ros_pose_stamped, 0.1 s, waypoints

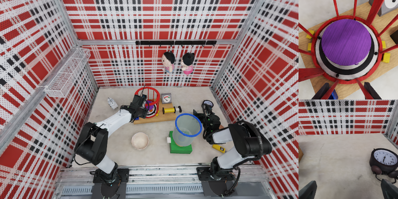R 381 -305 108, 98 -3 -22, -4 -100 0, 94. L 375 121 129, 59 -25 -77, -39 -92 -1, 51. Camera -140 91 837, 66 -2 -75, -2 -100 1
right_pose: {position: {x: 0.3814, y: -0.3054, z: 0.1078}, orientation: {x: 0.780, y: -0.015, z: 0.626, w: 0.009}}
right_gripper: {position: 0.0936}
left_pose: {position: {x: 0.3751, y: 0.1212, z: 0.1287}, orientation: {x: 0.920, y: -0.190, z: 0.336, w: 0.067}}
left_gripper: {position: 0.0512}

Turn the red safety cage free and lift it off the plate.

left_pose: {position: {x: 0.3737, y: 0.1172, z: 0.1266}, orientation: {x: 0.929, y: -0.145, z: 0.338, w: 0.050}}
left_gripper: {position: 0.0392}
